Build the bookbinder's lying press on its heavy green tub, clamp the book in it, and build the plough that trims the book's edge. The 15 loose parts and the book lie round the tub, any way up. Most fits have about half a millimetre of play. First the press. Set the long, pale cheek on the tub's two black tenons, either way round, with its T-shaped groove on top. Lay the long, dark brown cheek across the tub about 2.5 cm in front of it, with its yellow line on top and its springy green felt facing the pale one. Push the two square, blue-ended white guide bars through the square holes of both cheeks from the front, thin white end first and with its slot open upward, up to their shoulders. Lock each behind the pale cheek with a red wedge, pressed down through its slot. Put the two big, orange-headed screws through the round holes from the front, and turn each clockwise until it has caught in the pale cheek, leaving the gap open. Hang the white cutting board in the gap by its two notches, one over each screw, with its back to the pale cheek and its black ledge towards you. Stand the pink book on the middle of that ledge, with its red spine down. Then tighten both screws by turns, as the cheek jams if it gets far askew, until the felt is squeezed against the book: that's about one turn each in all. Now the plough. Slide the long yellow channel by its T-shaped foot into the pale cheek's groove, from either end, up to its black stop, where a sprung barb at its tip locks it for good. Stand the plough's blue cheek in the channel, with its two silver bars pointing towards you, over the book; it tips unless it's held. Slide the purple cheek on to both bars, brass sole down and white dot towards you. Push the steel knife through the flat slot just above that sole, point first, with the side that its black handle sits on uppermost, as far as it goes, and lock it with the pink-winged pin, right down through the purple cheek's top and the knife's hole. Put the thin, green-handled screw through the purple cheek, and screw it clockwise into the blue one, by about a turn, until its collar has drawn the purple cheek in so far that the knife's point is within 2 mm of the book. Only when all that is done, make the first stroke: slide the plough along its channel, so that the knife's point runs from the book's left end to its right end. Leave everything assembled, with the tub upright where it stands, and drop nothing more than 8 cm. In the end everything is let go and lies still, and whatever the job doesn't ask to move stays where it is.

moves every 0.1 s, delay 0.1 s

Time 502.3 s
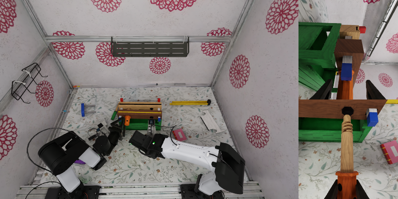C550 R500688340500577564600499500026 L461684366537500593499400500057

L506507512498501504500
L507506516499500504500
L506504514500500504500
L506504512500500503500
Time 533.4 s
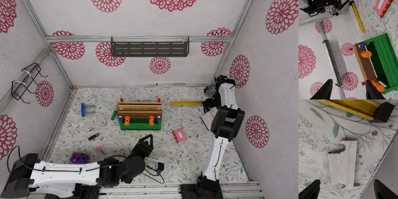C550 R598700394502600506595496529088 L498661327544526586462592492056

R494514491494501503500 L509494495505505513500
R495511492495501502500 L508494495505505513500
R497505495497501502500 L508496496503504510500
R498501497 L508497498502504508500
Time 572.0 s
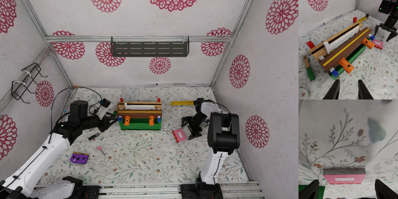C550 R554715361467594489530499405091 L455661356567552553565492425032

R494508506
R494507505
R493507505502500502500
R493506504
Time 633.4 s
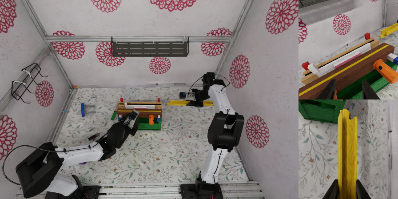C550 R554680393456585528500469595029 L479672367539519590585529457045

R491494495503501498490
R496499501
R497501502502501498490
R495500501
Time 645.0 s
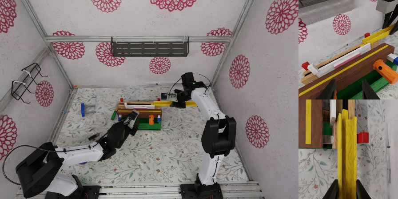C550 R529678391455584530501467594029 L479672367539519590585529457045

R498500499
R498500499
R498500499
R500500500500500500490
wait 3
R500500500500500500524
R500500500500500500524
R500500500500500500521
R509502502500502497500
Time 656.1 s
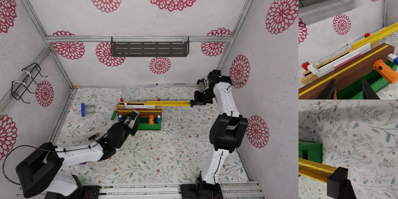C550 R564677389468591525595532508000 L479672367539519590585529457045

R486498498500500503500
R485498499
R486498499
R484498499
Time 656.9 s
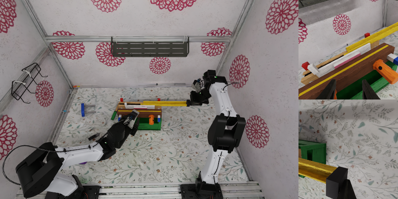C550 R558678389467591524594532507000 L479672367539519590585529457045

R488497499
R488497500
R488497500
R488498500
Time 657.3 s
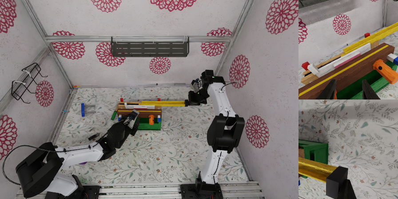C550 R556678389467591524594533507000 L479672367539519590585529457045

R488498500
R488498500
R488498500
R488498500
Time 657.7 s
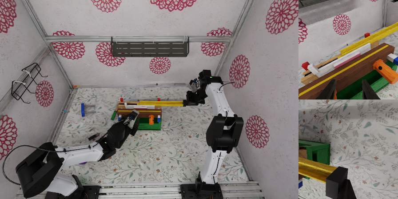C550 R553678389466591524594533507000 L479672367539519590585529457045

R488498500
R490497500
R490497500
R490497500
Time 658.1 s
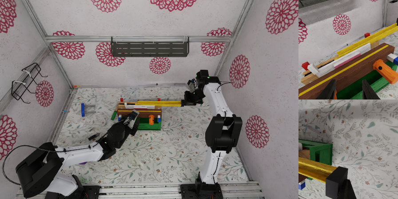C550 R550678389466591524594533508000 L479672367539519590585529457045

R490498500
R489498500
R489498500
R491498500
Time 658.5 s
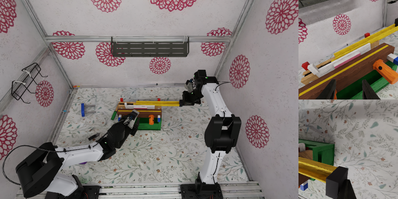C550 R547678389466591524594534508000 L479672367539519590585529457045

R491498500
R491498500
R491498500
R490498501
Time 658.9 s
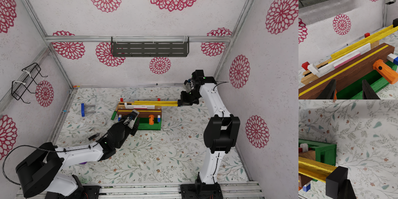C550 R545678389465591524594534508000 L479672367539519590585529457045

R490498501
R491498501
R491498501
R491498501
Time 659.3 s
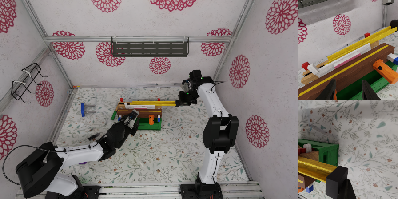C550 R542678389465591524594534508000 L479672367539519590585529457045

R492498501
R491498501
R491499502
R491499502
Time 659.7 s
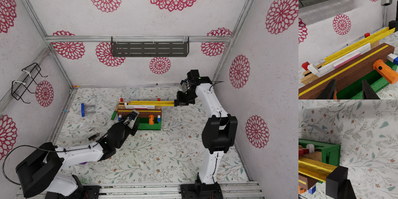C550 R539678389465591524594534508000 L479672367539519590585529457045

R491499503
R491499503
R491499504
R491499505
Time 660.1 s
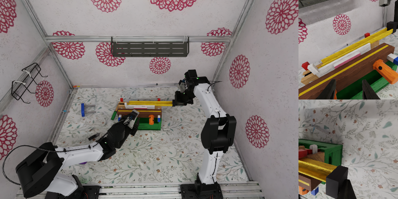C550 R537678389465591524594534508000 L479672367539519590585529457045

R490499506
R491499507
R490499508503500500500
R490499509
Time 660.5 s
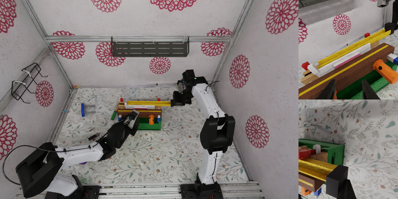C550 R534677389466591523594534508000 L479672367539519590585529457045

R490499509
R490499508
R489500508
R490501508
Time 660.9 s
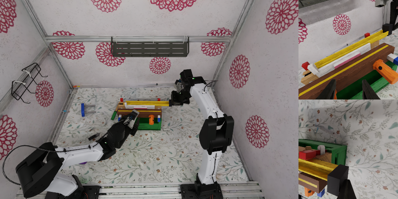C550 R532677389466591524594533508000 L479672367539519590585529457045

R490501509
R490501509
R490502509
R490503509
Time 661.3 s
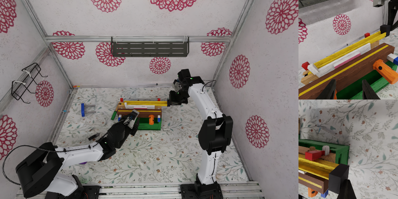C550 R529676389465591525594533509000 L479672367539519590585529457045

R490504509
R490505509
R489505509
R489505509
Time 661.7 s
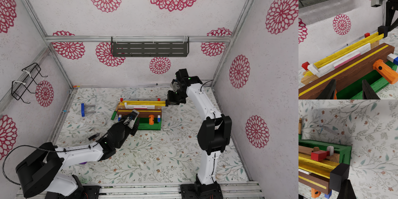C550 R527676389465590525594533509000 L479672367539519590585529457045

R489505509
R489505509
R489505509501500501500
R489506509
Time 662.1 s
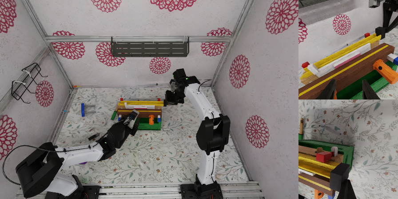C550 R524675389465590525594533509000 L479672367539519590585529457045

R488506509
R487505509
R487506509
R487505509
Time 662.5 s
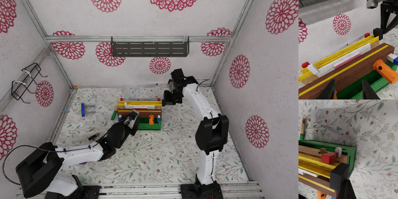C550 R521675389465590525594534509000 L479672367539519590585529457045

R486505509
R484505509
R481505508501498502500
R478505507501497503500
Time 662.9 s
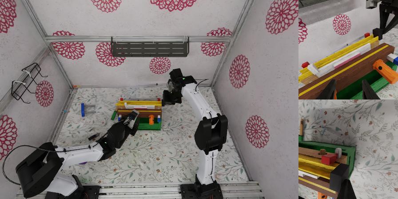C550 R521675389468591525595532507000 L479672367539519590585529457045

R477505506501496504500
R477505506501496504500
R477505506501496505500
R477505506501496505500
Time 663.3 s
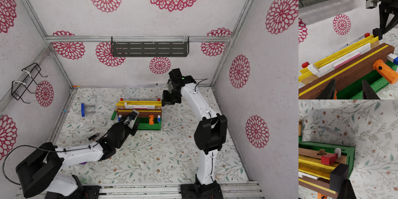C550 R521675389469592526595530506000 L479672367539519590585529457045

R477505506501496505500
R477505506501496505500
R477505506501496505500
R477505506501495506500
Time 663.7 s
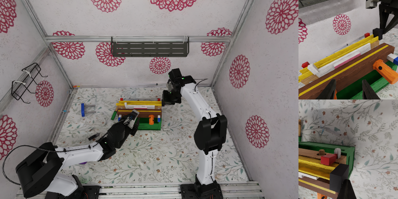C550 R521675389470592526595530506000 L479672367539519590585529457045

R478505506501495506500
R487502503501497503500
R497500501500500501500
R497500501 L497496501500500504527
R496500501 L494492502500500508527
R503493501502496503500 L489489504499500512515
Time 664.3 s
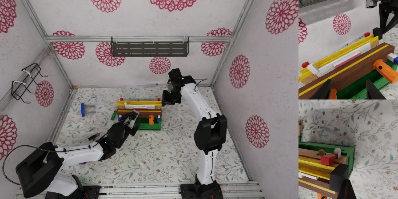C550 R521676389470592526595530506000 L479673367539521590585530457064

R511485502503493505500 L486483506499500513500
R514482496509492507500 L481481506497500517500
R514480489514491507500 L476485505495501521500
R498482480520489507500 L470491502493501525500
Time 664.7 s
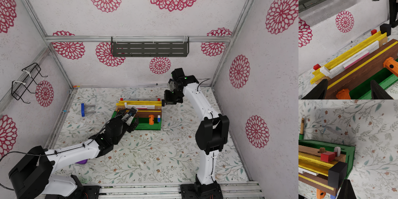C550 R524674387465590526594533510000 L474668369534526590581540458072

R479481480525487508500 L466495498491502526500
R477485493521489507500 L476501495492502521500
R470488495522489507500 L474503492491503521500
R469491495524489508500 L469504490490504523500
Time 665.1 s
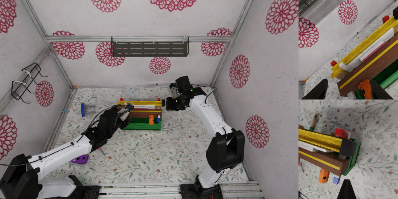C550 R521671378457583536590536524000 L465665371527538589572554455072

R467495484524489509500 L460501488489503524500
R463487482526489512500 L457497485489504525500
R473481496522493511500 L472499486491504518500
R473481496522493512500 L471505483489505518500
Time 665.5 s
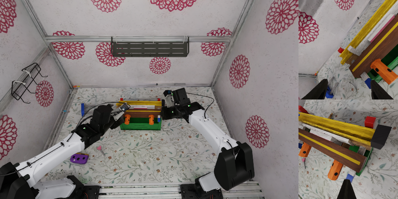C550 R512673368447573543584537541000 L453665369518550585559563450072

R471484492523492512500 L467509480487506520500
R478490492518494510500 L473505483490505515500
R475485488519492511500 L471502480490505515500
R474480488521492513500 L470503477488506516500
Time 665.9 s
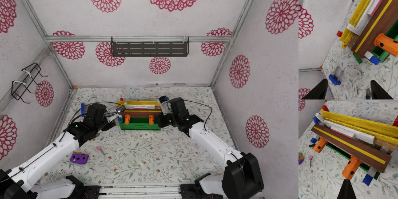C550 R505673362437561548576536553000 L444667365511562578546566441072

R480485490517494511500 L474503481490505513500
R477484485518492513500 L472505478488506514500
R477481485520492515500 L471508473486508514500
R481485487516493512500 L475505477488506512500
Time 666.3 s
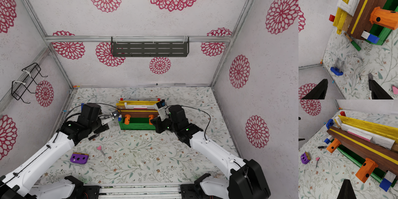C550 R499672356428549550569534564000 L435669361504571571535565433072

R479481483517492514500 L474507473487507512500
R479477483519492516500 L474509470485509512500
R483482483517493513500 L477508474487507510500
R484480483517492514500 L478511471485508509500
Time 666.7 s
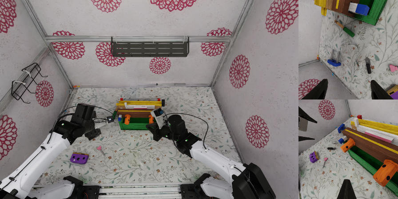C550 R493673348420536548559532574000 L426673355498579561524560423072

R484476483518492516500 L478515468483509509500
R486479483516493515500 L479514470484508508500
R487482483515493514500 L480517466483509507500
R488482486514493514500 L481520463481511506500
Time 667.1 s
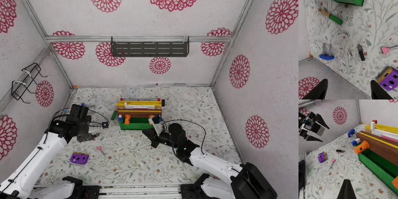C550 R488672342413522543549529583000 L419677348494587550515550415072

R489485488512494512500 L483521464481510505500
R492485494511497510500 L483528460478511504500
R496481499511500510500 L484532458475512503500
R499481502509501509500 L488528463478510502500
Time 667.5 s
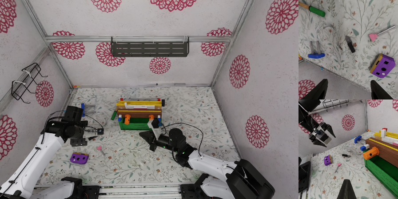C550 R485670338409511539541525588000 L412682341492593537507537407072

R500487502507502506500 L489530463478511500500
R500492502504502504500 L490532462478512498500
R501496502503502503500 L492527467481510497500
R502498503502502502500 L495526471484510496500
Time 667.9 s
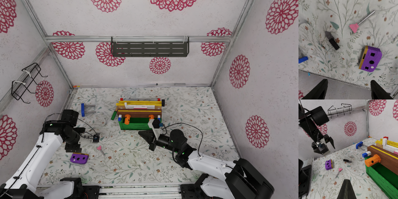C550 R485666337408505539539522589000 L406689333492597521500521402072

R502499504502502502500 L498525476487510496500
R501499504 L497526477488508496500
R501499503 L499523482489508496500
R501499502 L501518484491506496500
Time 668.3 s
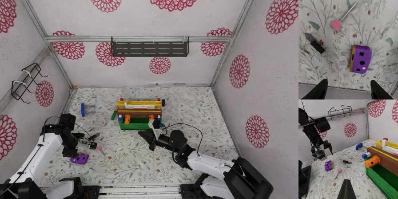C550 R485666338408503540539521589000 L404696328495599511493511401072

L503514484492504496500
L504512483492503496500
L504512483492502496500
L504512483492501496500
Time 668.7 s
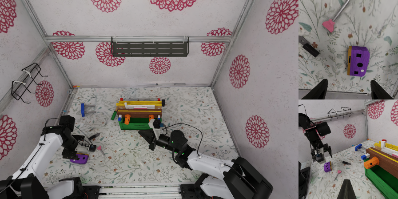C550 R485665338409502541540521589000 L403700327496600509490508401072

L504512482491501496500
L504510483492501496500
L505508484493501496500
L505506485493501496500
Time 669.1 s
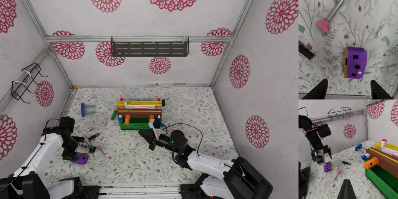C550 R485665338409502541540521589000 L402702325497600506489506401072

L506505487494500496500
L505504487494500497500
L506504487494500497500
L505504487494500497500
L505504487494500497500
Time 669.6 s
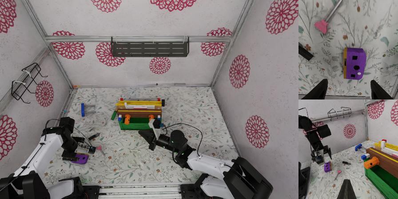C550 R485665338409502541540521589000 L402702325498600505489505401072

L504503489495500498500
L503501492496500498500
L501500495
L500500498
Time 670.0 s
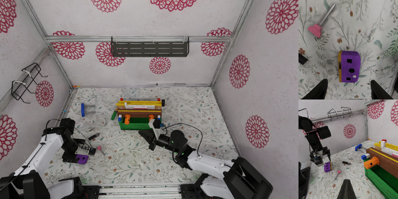C550 R485665338409502541540521589000 L404703322500600501489501401072

hold
hold
hold
hold
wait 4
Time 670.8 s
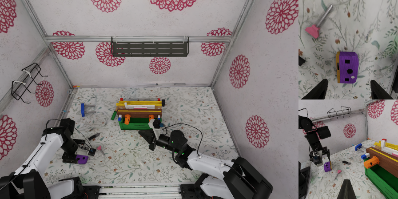C550 R485666338409502541540521589000 L404703322501600499489499401072

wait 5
L499512505502500502500
L499522508503500504500
L499524508503500504500
L498525506502499504500
L497522506503499503500
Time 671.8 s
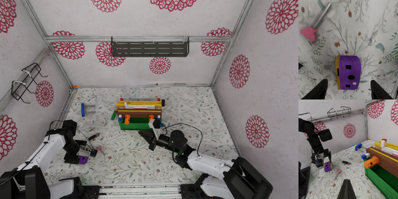C550 R485666338409502541540521589000 L404708323500600500488500401072

L497520504503499503500
L497518502502499503500
L497515502502499503500
L497514501501499503500
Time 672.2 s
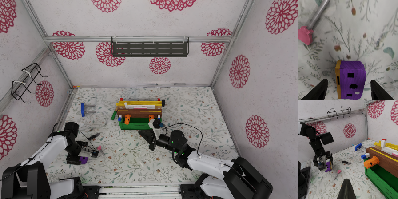C550 R485666338409502541540521589000 L404714323500600501489501401072

L498511500
L498511499
L498511497499499502500
L498511496
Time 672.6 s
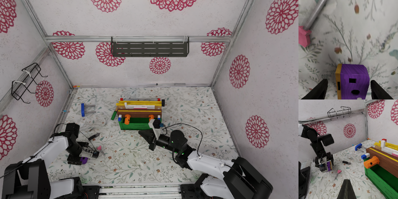C550 R485666338409502541540521589000 L404716324499600502489502401072

L499510496
L500509496499499500500
L500508496
L500507496
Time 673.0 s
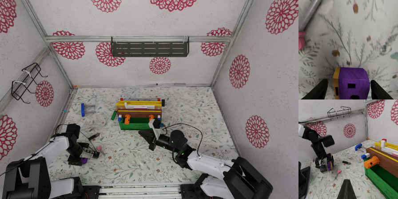C550 R485666338409502541540521589000 L404718324499600501489501401072

L500505496
L500505496
L500504496
L500504496
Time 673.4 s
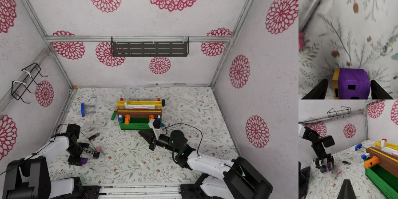C550 R485666338409502541540521589000 L404718324499600501489501401072

L500503497
L500502498
hold
hold
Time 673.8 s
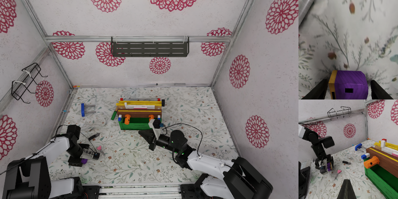C550 R485666338409502541540521589000 L404719323499600500489500401072

hold
hold
L500500500500500500460
L500500500500500500460
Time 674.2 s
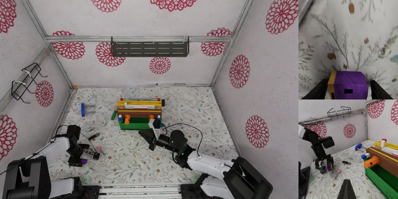C550 R485666338409502541540521589000 L404720322499600500489500401063

L500500500500500500460
L500499500500500500460
L500500500500500500460
L500500500500500500460
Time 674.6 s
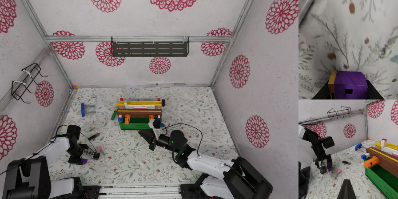C550 R485666338409502541540521589000 L404720323499600500489500401053

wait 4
R501500501500501500540 L500485502502498501490
R502500502500501500540 L500470504503496501490
R502500502500501500528 L500468505503496502490
R502500501 L502468512508491502490
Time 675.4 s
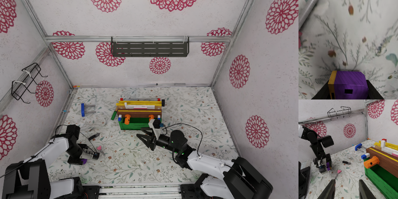C550 R485666338409502541540521589040 L404716323499600502491501400053

L504474513510487503490
L507481513512482502490
L507484517515478502490
L507485521517475501490
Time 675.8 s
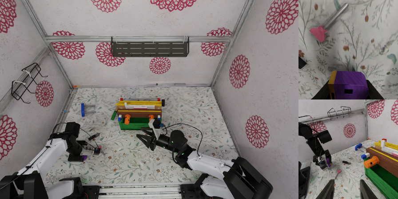C550 R485666338409502541540521589042 L406710325498599510503510401053

L507486522518474499490
L507486524519474497490
L508485525519474496490
L509484526520474494490
